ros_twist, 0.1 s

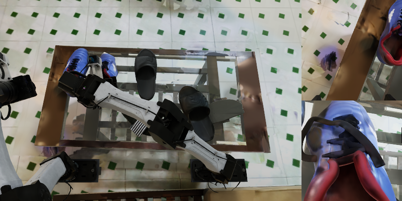R 324 156 83, 59 -6 -80, 7 -99 12, 74. L 242 389 218, 41 15 -90, 34 -94 0, 67. Camera -7 -10 850, 32 -1 -95, 0 -100 1

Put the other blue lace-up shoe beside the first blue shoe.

right_twist: {linear: {x: -0.015, y: 0.001, z: -0.101}, angular: {x: 0.06, y: -0.16, z: -0.09}}
right_gripper: {position: 0.034}
left_twist: {linear: {x: 0.000, y: 0.000, z: 0.000}, angular: {x: 0.00, y: 0.00, z: 0.00}}
left_gripper: {position: 0.068}
